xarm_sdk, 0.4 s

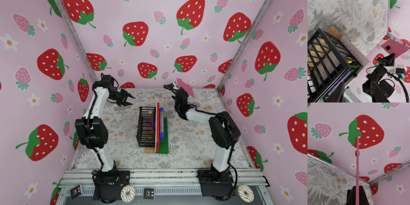R 522 -141 240, 97 -23 -9, -10 -69 72, 3. L 401 197 250, 21 -71 -67, 65 -41 64, 38. Camera -117 65 878, 62 -1 -78, -1 -100 0
right.set_servo_cartesian([521.7, -141.1, 239.5, 96.8, -43.5, 71.9])
right.set_gripper_position(28)
left.set_servo_cartesian([401.4, 196.7, 249.6, 136.4, 22.3, 38.3])
left.set_gripper_position(349)

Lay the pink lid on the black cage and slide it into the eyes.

right.set_servo_cartesian([506.7, -113.4, 278.2, 91.2, -66.8, 76.2])
right.set_gripper_position(0)
left.set_servo_cartesian([444.9, 161.2, 277.9, 127.2, 2.5, 24.0])
